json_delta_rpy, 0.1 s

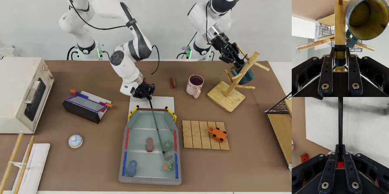R 465 24 39, -4 42 -91, 17 -89 -42, 9. L 409 451 253, 59 67 -45, -75 66 -1, 24. Camera 1060 -9 886, -58 1 -82, 1 100 1

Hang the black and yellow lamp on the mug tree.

{"right": {"position": {"x": -0.1, "y": 0.6, "z": -0.2}, "grip": 0.00}, "left": {"grip": 0.00}}
